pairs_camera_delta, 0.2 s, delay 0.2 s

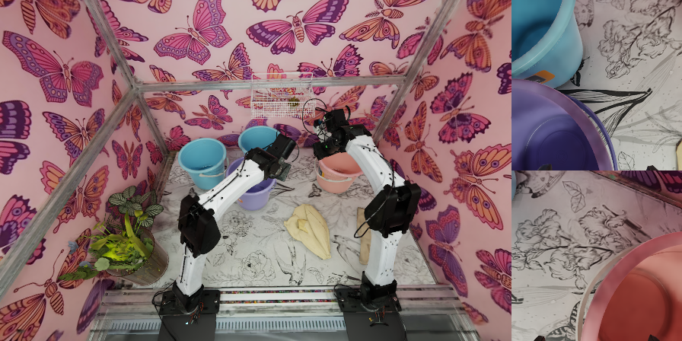R 277 -80 887, -3 12 99, 93 -36 7, 56. L 79 -8 831, 17 3 99, 91 38 -16, 55. Camera 858, -2 -64 -77

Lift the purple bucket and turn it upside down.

R: position x=+1 y=+8 z=-2 rotation rx=-2.3 ry=+0.3 rz=-1.8 grip=-1 | L: position x=-8 y=+5 z=-2 rotation rx=-1.0 ry=-2.9 rz=+0.3 grip=-1
